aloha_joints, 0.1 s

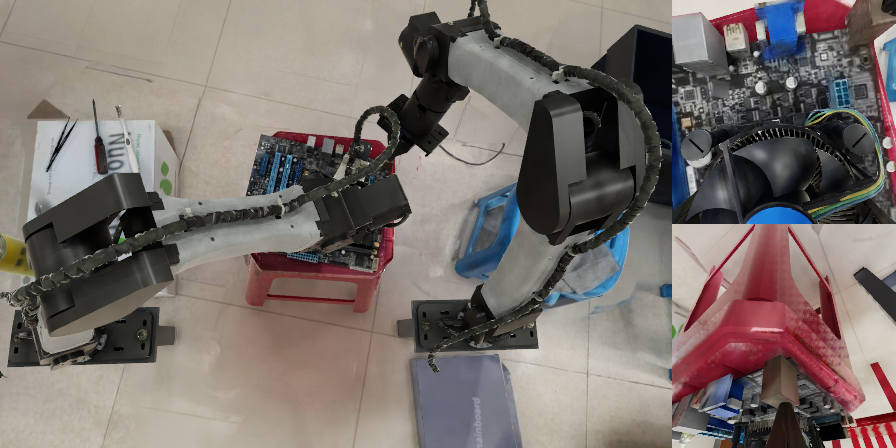R joints 16 113 77 -65 -16 59, 289 -180 503, -25 22 -94, -70 -71 2, 0. L joints -70 118 79 -35 -19 -46, 200 -85 491, 39 -15 -91, -36 -93 0, 88. Camera -6 -1 1219, 23 -10 -97, -3 -99 10
[-1.219, 2.060, 1.383, -0.603, -0.326, -0.808, 0.94, 0.275, 1.973, 1.343, -1.127, -0.284, 1.023, 0.00]

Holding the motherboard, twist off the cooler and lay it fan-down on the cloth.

[-1.190, 2.013, 1.308, -0.514, -0.246, -0.571, 0.77, 0.279, 1.994, 1.306, -1.058, -0.270, 1.019, 0.00]
